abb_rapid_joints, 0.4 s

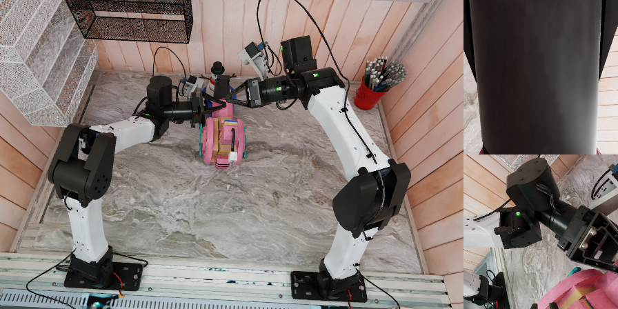R joints 20 108 109 -47 -57 5, 387 -18 310, 7 92 -39, 67 -34 -66, 7. L joints -17 117 75 25 59 -65, 452 15 180, 22 -96 -16, -13 -19 97, 60. Camera -91 -30 853, 50 1 -86, 4 -100 2
T_ROB_R: MoveAbsJ [19.7,107.9,109.0,-47.3,-56.9,4.7], vmax, fine, tool0;
T_ROB_R: g_MoveTo 6.7;
T_ROB_L: MoveAbsJ [-16.7,117.3,75.1,25.2,59.2,-65.3], vmax, fine, tool0;
T_ROB_L: g_MoveTo 60.3;

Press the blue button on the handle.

T_ROB_L: MoveAbsJ [-15.6,117.5,76.1,21.5,59.8,-71.4], vmax, fine, tool0;
T_ROB_L: g_MoveTo 46.6;
